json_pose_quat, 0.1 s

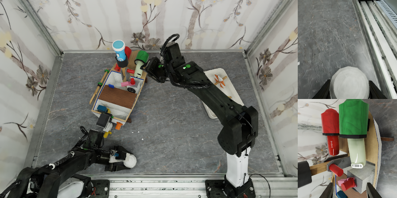R 469 46 203, 45 64 -63, -16 -64 -76, 47. L 112 128 25, -11 -86 -50, -99 13 -1, 59. Camera 2 36 858, 45 0 -89, 0 -100 0
{"right": {"position": [0.469, 0.046, 0.203], "rotation": [0.392, -0.887, 0.168, -0.178], "gripper": 0.047}, "left": {"position": [0.112, 0.128, 0.025], "rotation": [0.370, 0.569, -0.654, 0.333], "gripper": 0.059}}

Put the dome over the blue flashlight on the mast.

{"right": {"position": [0.469, 0.046, 0.204], "rotation": [0.391, -0.887, 0.168, -0.179]}, "left": {"position": [0.112, 0.129, 0.037], "rotation": [0.371, 0.573, -0.652, 0.330], "gripper": 0.019}}
